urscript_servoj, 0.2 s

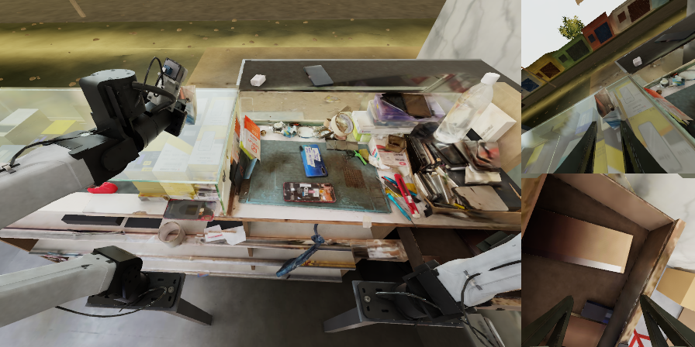R joints -71 89 36 -18 5 -8, 80 -592 -7, 2 -35 -94, -90 -41 13, 90. L joints -19 58 43 4 -14 26, 359 228 283, 98 -8 -19, -17 -86 -48, 32. Camera -90 -1 549, 64 5 -77, 5 -100 -2
servoj([-1.2377, 1.5459, 0.6318, -0.3111, 0.0887, -0.1398]) # right
rq_move(6) # right
servoj([-0.3371, 1.0162, 0.7448, 0.0723, -0.2505, 0.4624]) # left
rq_move(166) # left

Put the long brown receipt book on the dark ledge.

servoj([-1.3076, 1.6176, 0.7489, -0.4089, -0.0502, -0.4323]) # right
rq_move(5) # right
rq_move(167) # left
